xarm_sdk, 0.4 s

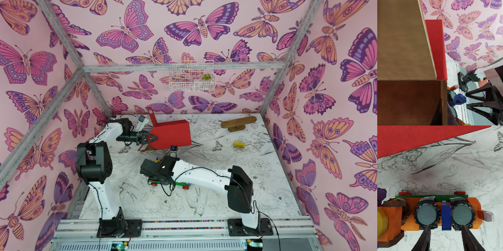R 228 45 172, 56 -9 -82, -13 -99 2, 39. L 376 148 215, 1 -99 -16, -73 -11 68, 3. Camera -107 -27 906, 63 0 -77, -1 -100 -1
right.set_servo_cartesian([227.6, 44.8, 172.2, 178.4, -34.6, -6.5])
right.set_gripper_position(360)
left.set_servo_cartesian([376.3, 148.2, 215.3, 103.0, -46.1, -9.1])
left.set_gripper_position(23)

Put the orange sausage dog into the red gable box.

right.set_servo_cartesian([237.6, 44.3, 159.3, 178.5, -34.6, -5.6])
right.set_gripper_position(370)
left.set_servo_cartesian([376.3, 148.2, 215.3, 103.1, -46.0, -9.2])
left.set_gripper_position(0)
